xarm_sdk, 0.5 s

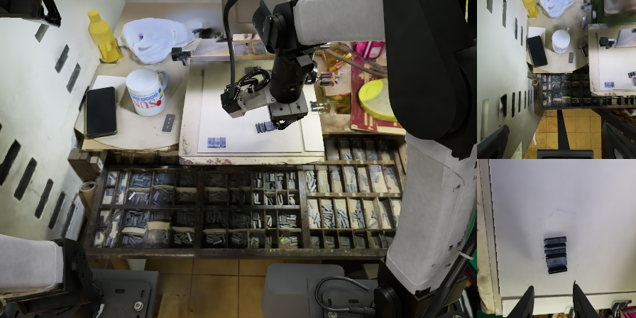R 360 -72 39, 16 5 -99, 96 21 16, 36. L 271 275 317, 47 0 -88, 0 -100 0, 92. Camera -88 -20 556, 55 4 -83, 4 -100 -2
right.set_servo_cartesian([359.5, -72.2, 39.3, 170.7, -0.8, 102.4])
right.set_gripper_position(331)
left.set_servo_cartesian([270.5, 274.5, 316.7, -180.0, -28.3, 0.3])
left.set_gripper_position(850)

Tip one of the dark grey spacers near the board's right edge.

right.set_servo_cartesian([368.3, -63.8, 42.3, 169.2, -0.2, 104.7])
right.set_gripper_position(321)
